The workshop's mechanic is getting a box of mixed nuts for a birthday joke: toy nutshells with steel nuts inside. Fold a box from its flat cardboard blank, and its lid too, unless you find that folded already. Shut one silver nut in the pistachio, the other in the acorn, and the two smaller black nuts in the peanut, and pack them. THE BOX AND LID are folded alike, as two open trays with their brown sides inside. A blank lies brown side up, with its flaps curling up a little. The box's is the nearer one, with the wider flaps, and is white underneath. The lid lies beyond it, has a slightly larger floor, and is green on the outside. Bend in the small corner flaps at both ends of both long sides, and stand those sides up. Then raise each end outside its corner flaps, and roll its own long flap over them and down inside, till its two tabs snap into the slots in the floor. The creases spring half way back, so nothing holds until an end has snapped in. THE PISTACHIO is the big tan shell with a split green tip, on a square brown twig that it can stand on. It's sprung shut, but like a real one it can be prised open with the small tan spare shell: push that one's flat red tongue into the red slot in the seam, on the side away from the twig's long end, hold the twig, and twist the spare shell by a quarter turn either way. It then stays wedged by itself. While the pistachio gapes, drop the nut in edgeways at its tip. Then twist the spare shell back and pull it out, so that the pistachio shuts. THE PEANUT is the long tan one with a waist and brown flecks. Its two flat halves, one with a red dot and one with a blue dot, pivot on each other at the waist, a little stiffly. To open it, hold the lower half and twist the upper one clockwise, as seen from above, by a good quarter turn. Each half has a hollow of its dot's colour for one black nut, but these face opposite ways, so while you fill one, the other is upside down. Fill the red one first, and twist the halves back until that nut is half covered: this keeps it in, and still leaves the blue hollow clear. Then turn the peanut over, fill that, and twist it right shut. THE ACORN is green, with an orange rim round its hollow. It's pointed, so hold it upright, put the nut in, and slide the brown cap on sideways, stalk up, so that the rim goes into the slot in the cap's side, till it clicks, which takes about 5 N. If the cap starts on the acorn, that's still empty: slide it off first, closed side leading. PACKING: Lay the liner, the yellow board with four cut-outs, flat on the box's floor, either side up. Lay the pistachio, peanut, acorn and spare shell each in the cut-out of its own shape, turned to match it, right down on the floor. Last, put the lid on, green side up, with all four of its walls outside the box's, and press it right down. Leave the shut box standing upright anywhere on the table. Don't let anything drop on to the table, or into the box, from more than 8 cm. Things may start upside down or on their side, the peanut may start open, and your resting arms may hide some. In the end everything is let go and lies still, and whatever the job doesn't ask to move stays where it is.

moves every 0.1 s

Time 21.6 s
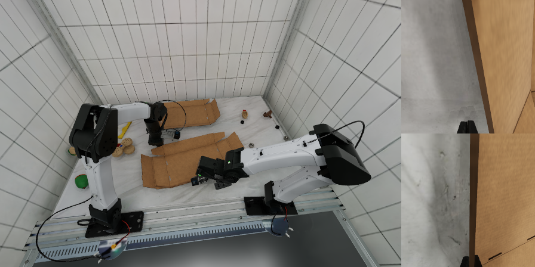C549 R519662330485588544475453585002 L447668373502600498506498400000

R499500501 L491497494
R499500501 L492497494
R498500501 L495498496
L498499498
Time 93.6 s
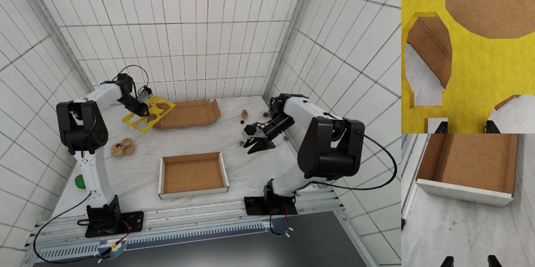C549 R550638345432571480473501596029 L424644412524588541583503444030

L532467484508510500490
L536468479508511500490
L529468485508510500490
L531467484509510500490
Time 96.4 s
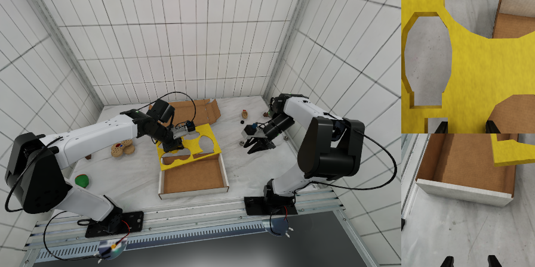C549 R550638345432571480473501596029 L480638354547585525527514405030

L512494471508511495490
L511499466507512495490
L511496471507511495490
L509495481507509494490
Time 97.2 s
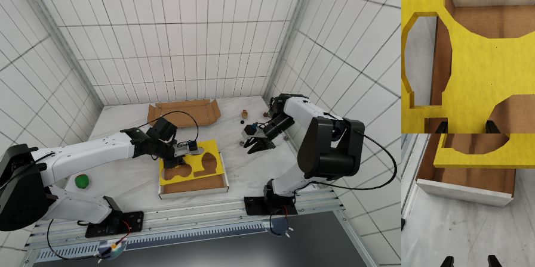C549 R550638345432571480473501596029 L483646340550584520513516402030

L507491493506505494490
L507491493506505494490
L506492492506505495490
L505492493506505495490
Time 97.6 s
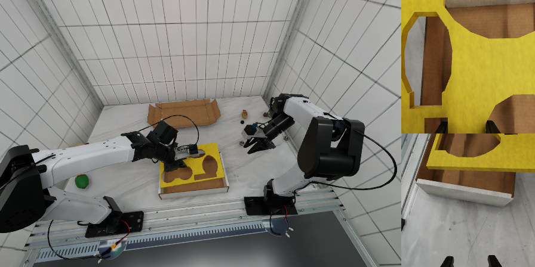C549 R550638345432571480473501596029 L484648338551583520510517402030

L505491494505504495490
L504489497505503495490
L504487499505503495490
L503487499505503495490
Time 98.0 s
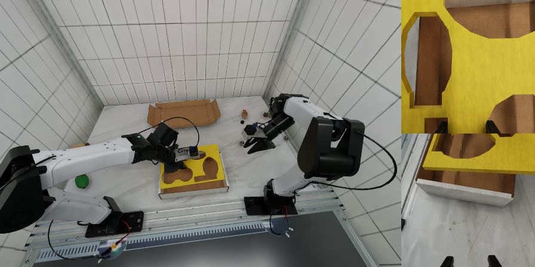C549 R550638345432571480473501596029 L484648337552583519509517402030

L503487499505503495490
L503488499505503495490
L503487499504502495490
L503487499504502495490
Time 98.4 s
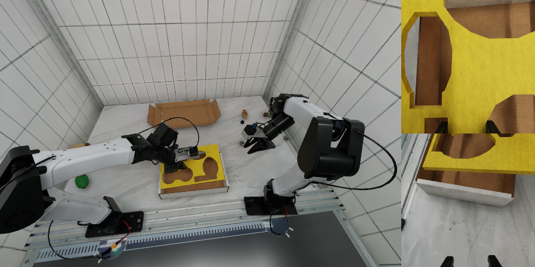C549 R550638345432571480473501596029 L484648337552583520509518402030

L503487499504502495490
L503487499504502495490
L503487499504502495490
L503487499504502495490
L503487499504502495490
L503489499504502496490
L502493498502502497490
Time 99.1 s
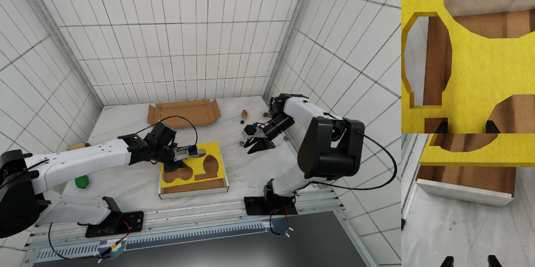C549 R550638345432571480473501596029 L485645337555580523510521403030

L502498498
L501501497
L501501498
L501500498
L501500498
L502500498
L502500498
L501500498
L501500498
L501500498
L504504495500503500490
L506509492500504500490
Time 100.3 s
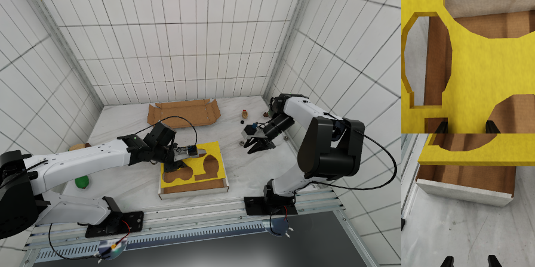C549 R550638345432571480473501596029 L485645336556580522508522403030

L506514491500503500490
L504518494
L502518498
L502518500
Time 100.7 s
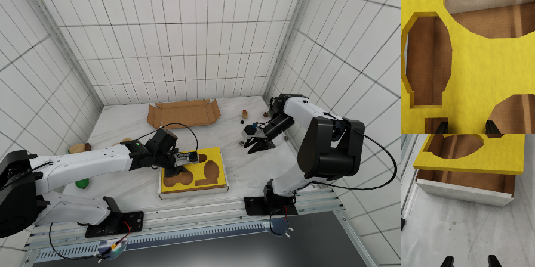C549 R550638345432571480473501596029 L485650334556580521506521402030

L500514499
L498511497
L497510496499500501490
L498510497498500501490
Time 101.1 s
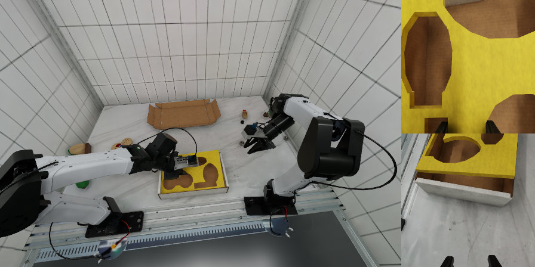C549 R550638345432571480473501596029 L485654333556580520505521402030

L499514498495499503490
L500519499492499504490
L501524500489499506490
L502524501488499506490
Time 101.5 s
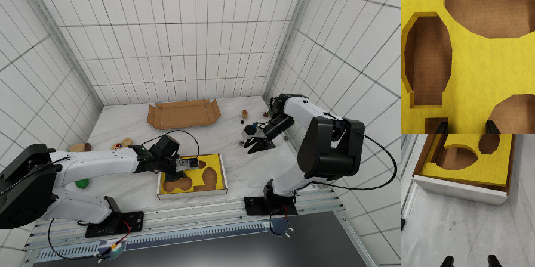C549 R550638345432571480473501596029 L484661332552584515504515401030

L505519503488499505490
L504515504488498504490
L503511502490498503490
L501511500491499503490
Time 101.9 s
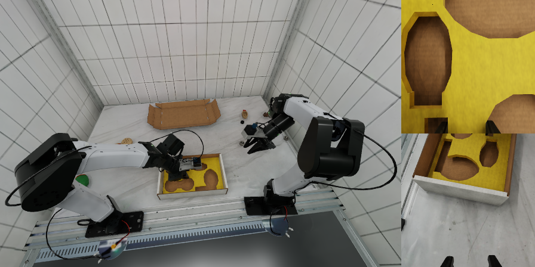C549 R550638345432571480473501596029 L486666333548587508504507400030

L500510499493499503490
L500511500493498503490
L500509500494498503490
L501508501495498502490
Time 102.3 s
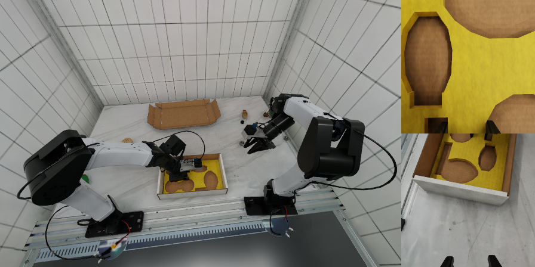C549 R550638345432571480473501596029 L486669333547588505504504400030

L501508501496498501490
L500510501496498501490
L500509501497498501490
L498508501497498502490
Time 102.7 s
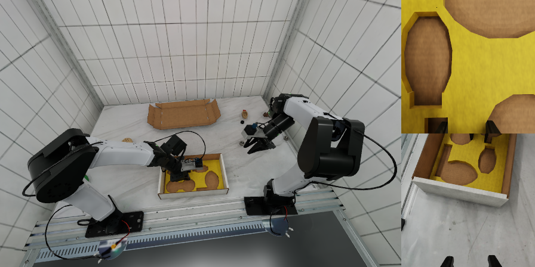C549 R550638345432571480473501596029 L487669333548588504503503400030

L497507500497498502490
L497507500497498502490
L497507500497498502490
L497507500497498502490
L497507500497498502490
L497506500497498502490
L497506500498499503490
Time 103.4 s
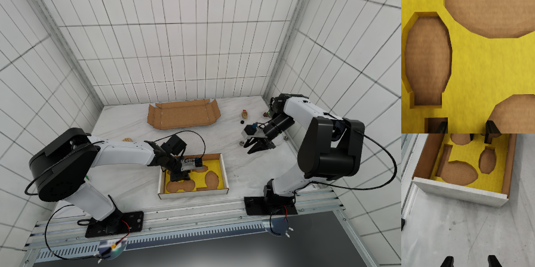C549 R550638345432571480473501596029 L487670333548588503504501400030

L497505500499499503490
L497505500499499503490
L497505499
L497505499499499503490
L497505499499499503490
L497505499499499503490
L497505500499499503490
L496505500499499503490
L496505499499499503490
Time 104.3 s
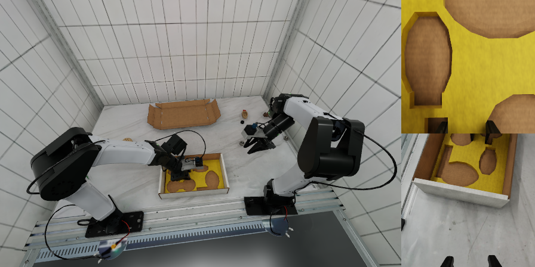C549 R550638345432571480473501596029 L487670334548588503504501400030

L496505498
L496505498
R504504514500506498509 L497503499499499503514
R508507529500513497509 L499500500499499503509
R508508532500514497505 L499500500499499503506
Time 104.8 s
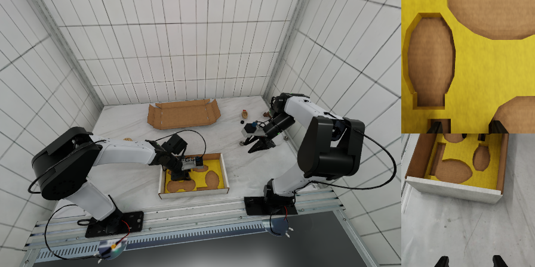C549 R552638348432572484478501598037 L488670334548588503505501400040

R510511539499517497500 L498500499
R510512542498519498500 L497500498
R509511538498518498500 L497500498
R510511541499519498500 L497489498
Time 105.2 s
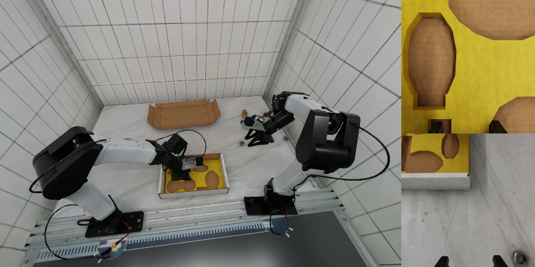C549 R555641358433574495495503600037 L488670334547588503505501400039

R510511544499521498500 L497479498
R509510540499518498500 L498476498
R511511543499519498500 L499468499
R512512545499521497500 L498463498
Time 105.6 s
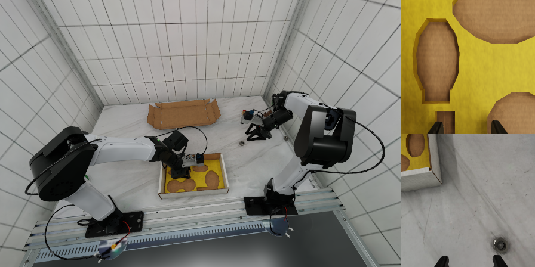C549 R557643368434575505513504599037 L488665335546589502505500400039

R511511541499519497500 L497467497
R512512544499520497500 L497465496
R514513547499521496500 L495466495
R514513542500518496500 L495469495
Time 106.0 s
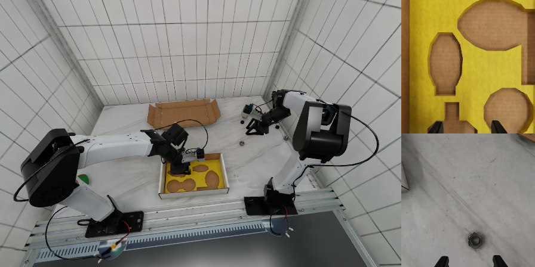C549 R559646378437576516531505595037 L488657335546589502505500400039

R515513544500520495500 L483471500500496501500
R516513547500521495500 L469474504499492502500
R514512543500519495500 L468478504499492502500
R513512541501518495500 L464481508499490503500
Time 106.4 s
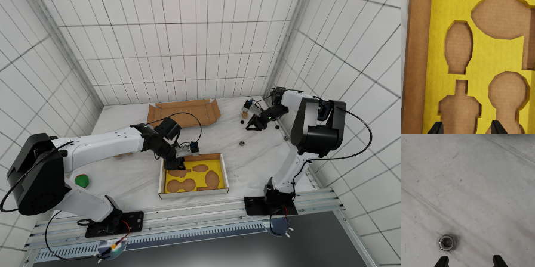C549 R563648388444579525547506588037 L481651338545589505513499401039

R512511539501517495500 L462484508499490503500
R512511540501517496500 L457485511498488504500
R509509534502513496500 L467486507499492503500
R508509532501512496500 L468486506500493503500
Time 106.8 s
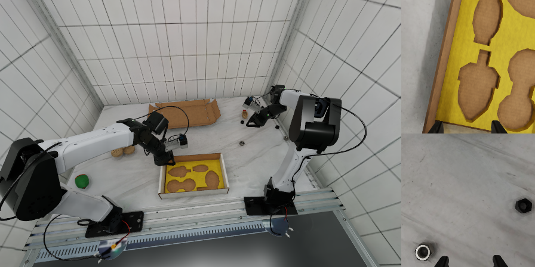C549 R565651395450580532560506580037 L469650342541591508528496404039

R508508532501512496500 L466487507500492503500
R509509536502513496500 L459486511500490503500
R507509529502510496500 L468486508501493503500
R506510526502509496500 L469486507500494503500
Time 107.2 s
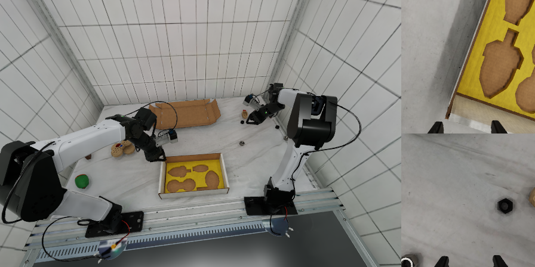C549 R567652401455582535568506573037 L458649346537592511540495408039

R506509527502509496500 L467487507500493503500
R506510529502510496500 L459487510499490503500
R505509525503508497500 L469489506500493503500
R505509522503507497500 L470490505499494504500
